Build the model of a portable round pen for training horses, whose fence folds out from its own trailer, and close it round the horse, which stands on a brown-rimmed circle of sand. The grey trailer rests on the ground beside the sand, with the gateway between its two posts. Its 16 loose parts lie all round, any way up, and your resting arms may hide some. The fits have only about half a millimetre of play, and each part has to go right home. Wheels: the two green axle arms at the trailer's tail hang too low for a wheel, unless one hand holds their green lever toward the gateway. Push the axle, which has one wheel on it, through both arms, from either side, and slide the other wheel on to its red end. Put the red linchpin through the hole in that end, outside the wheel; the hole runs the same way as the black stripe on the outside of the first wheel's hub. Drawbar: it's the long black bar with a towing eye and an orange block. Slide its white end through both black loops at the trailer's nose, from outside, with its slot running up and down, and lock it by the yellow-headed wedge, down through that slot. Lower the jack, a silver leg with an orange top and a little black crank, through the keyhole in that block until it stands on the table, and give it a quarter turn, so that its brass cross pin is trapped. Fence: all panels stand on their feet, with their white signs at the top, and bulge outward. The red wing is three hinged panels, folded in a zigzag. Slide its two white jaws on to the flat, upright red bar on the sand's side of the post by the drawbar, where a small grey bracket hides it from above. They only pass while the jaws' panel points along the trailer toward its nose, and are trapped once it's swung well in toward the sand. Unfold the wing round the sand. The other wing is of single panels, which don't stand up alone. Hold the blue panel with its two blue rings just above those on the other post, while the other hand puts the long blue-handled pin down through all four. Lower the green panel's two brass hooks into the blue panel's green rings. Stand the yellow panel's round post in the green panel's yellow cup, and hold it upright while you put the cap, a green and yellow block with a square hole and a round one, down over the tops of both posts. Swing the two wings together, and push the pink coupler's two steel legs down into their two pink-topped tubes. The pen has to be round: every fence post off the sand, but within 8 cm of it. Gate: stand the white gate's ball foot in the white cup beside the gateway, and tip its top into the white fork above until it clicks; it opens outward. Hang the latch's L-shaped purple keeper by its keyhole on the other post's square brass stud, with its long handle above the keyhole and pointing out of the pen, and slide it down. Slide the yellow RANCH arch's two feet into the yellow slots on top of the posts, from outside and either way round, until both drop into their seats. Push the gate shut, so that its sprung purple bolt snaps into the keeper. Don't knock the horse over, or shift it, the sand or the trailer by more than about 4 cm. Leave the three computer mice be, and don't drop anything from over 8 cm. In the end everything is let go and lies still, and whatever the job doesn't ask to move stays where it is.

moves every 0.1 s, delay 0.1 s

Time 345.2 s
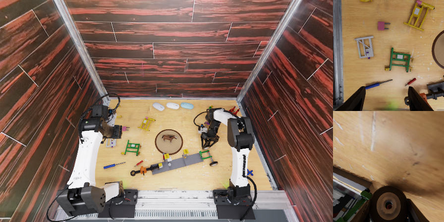C551 R567720349476583449588540524053 L431670347500592538600500501059

R505502487493500497490
R505502487493500497490
R505502487493499497490
R505502487493500497490
R505502487493500497490
R505502487493500497490 L501488494497500500460
R505502487493500497490 L503475489494499500460
R505502487493500497490 L507459495497498500460
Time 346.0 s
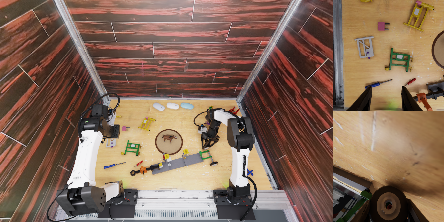C551 R567720349476583449588540524053 L431668348500592538600500501030

R505502487493500497490 L510452499500496500480
R505502487493499497490 L529466507504496498494
R505502487493500497490 L544482513508495497500
R505502487493500497490 L562501510508497494500
R505502487493500497490 L569507511511497491500
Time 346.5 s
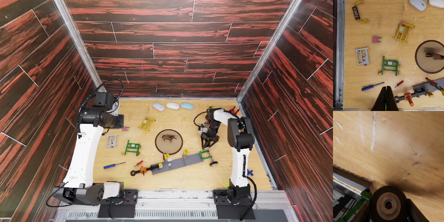C551 R567720349476583449588540524053 L444651352504588547600497498000

R505502487493500497490 L571510503512496489500
R505502487493500497490 L572506496513496486500
R505502487493500497490 L571503488513496483500
R505502487493500497490 L569501483513496481500
R505502487493500497490 L566502474510497479500
